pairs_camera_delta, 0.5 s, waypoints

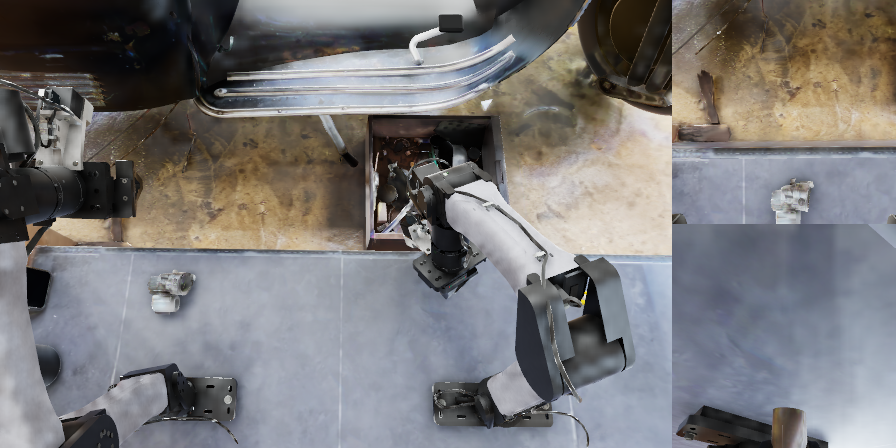R 195 113 820, 16 65 74, 84 -48 25, 15. L -311 -53 625, 1 -17 99, 100 3 -1, 92. Camera 885, 0 -30 -95

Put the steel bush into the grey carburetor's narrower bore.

R: position x=-133 y=-2 z=-2 rotation rx=+18.3 ry=-25.4 rz=-9.1 grip=-6
